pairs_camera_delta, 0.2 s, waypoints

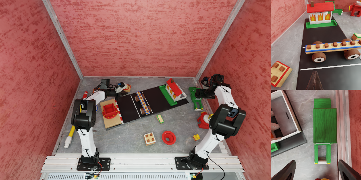R 503 44 935, 0 23 97, 100 4 -1, 76. L -72 26 953, 86 4 50, 29 78 -56, 0. Camera 886, 1 -63 -78

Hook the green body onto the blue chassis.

R: position x=+15 y=-15 z=+8 rotation rx=+3.1 ry=+0.2 rz=-0.6 grip=-1 | L: position x=-1 y=+0 z=-1 rotation rx=-0.4 ry=+0.2 rz=+0.4
